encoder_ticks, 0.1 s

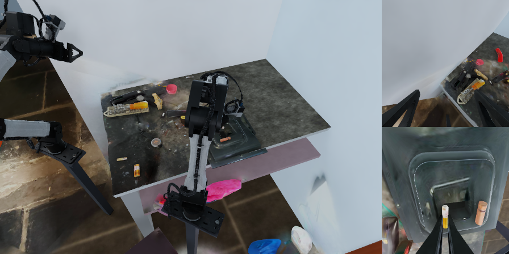R joints 11 113 82 -59 10 60, 363 -266 54, 4 -17 -98, -75 -65 8, 9. L joints 18 51 65 -48 16 9, 277 350 313, 84 -2 -54, -1 -100 2, 94. Camera -246 -417 806, 58 27 -77, 42 -91 0
2178,3330,2981,1378,2161,2734,9,2253,2633,2785,1506,2232,2155,94

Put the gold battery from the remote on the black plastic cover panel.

2180,3310,2975,1411,2146,2713,2,2253,2633,2785,1506,2232,2155,94
